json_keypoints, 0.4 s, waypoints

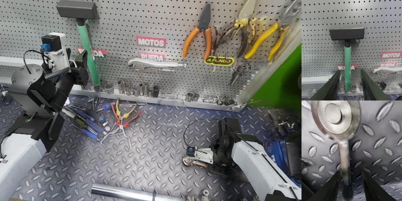R 320 -235 22, 1 0 -100, 99 -14 1, 51. L 491 244 369, 100 0 0, 0 -100 -4, 48. Camera 131 -21 724, 54 7 -84, 13 -99 0
{"right": {"points": [319.4, -235.9, 142.4, 285.0, -230.4, 22.2, 355.3, -240.4, 22.6]}, "left": {"points": [370.7, 244.9, 368.5, 490.6, 210.5, 367.1, 490.8, 278.4, 370.2]}}

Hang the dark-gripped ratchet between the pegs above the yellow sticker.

{"right": {"points": [312.7, -235.1, 134.4, 276.4, -230.6, 14.9, 345.7, -240.2, 14.0]}, "left": {"points": [361.4, 247.3, 375.9, 481.9, 215.1, 375.6, 480.8, 283.2, 379.7]}}
